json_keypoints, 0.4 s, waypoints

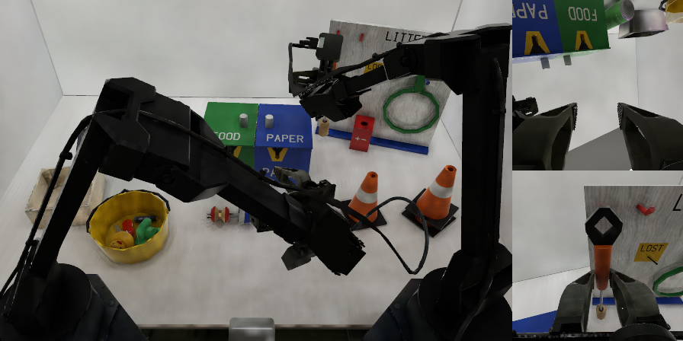R 555 -172 212, 92 -29 -27, -29 -96 1, 20. L 234 -18 203, 86 49 -16, -47 87 15, 43. Camera -257 -6 697, 72 1 -70, 1 -100 0
{"right": {"points": [445.0, -137.8, 245.0, 561.2, -153.0, 212.3, 549.5, -191.2, 212.7]}, "left": {"points": [131.5, -77.0, 222.3, 219.7, 9.1, 208.0, 249.2, -45.4, 198.9]}}

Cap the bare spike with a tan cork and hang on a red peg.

{"right": {"points": [453.0, -140.3, 251.5, 566.4, -163.8, 218.3, 560.7, -183.0, 218.4]}, "left": {"points": [131.1, -76.5, 221.6, 219.7, 9.6, 208.1, 249.5, -46.5, 198.6]}}
